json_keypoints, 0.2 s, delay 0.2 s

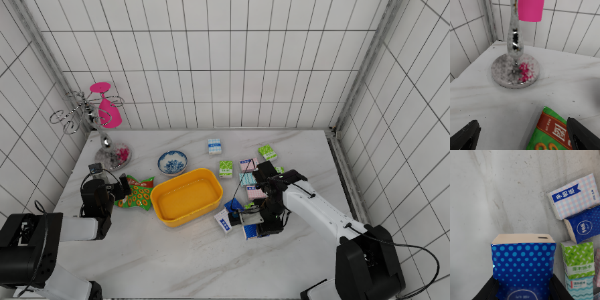R 215 -162 110, -5 25 -97, 98 18 0, 45. L 399 349 101, 90 23 -36, 26 -96 5, 93. Camera -123 -68 878, 65 1 -76, 0 -100 -1
{"right": {"points": [220.6, -191.4, 226.3, 183.1, -167.7, 110.2, 246.9, -155.7, 110.2]}, "left": {"points": [290.0, 321.3, 144.6, 413.5, 294.0, 104.5, 383.7, 403.2, 98.3]}}

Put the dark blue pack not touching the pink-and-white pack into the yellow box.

{"right": {"points": [217.3, -190.8, 232.9, 182.2, -166.4, 116.8, 241.2, -156.3, 116.5]}, "left": {"points": [290.0, 321.4, 144.6, 413.6, 294.0, 104.5, 383.7, 403.2, 98.4]}}
